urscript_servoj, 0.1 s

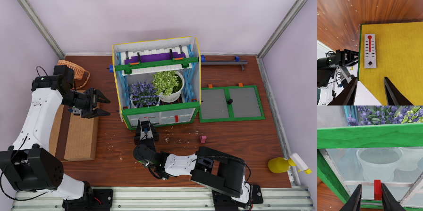R joints 69 117 53 47 59 17, 293 75 110, 97 17 -15, 16 -99 -4, 34. L joints 5 97 88 -78 43 -90, 321 212 199, 7 -68 -73, 100 7 3, 49. Camera 9 11 875, 42 0 -91, -2 -100 -1
servoj([1.2045, 2.0495, 0.9336, 0.8214, 1.0259, 0.3005]) # right
rq_move(160) # right
servoj([0.0836, 1.6947, 1.5310, -1.3676, 0.7557, -1.5657]) # left
rq_move(121) # left

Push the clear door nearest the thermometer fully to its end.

servoj([1.2027, 2.0752, 0.9513, 0.8050, 1.0344, 0.2943]) # right
servoj([0.0836, 1.6947, 1.5310, -1.3673, 0.7570, -1.5685]) # left
rq_move(118) # left
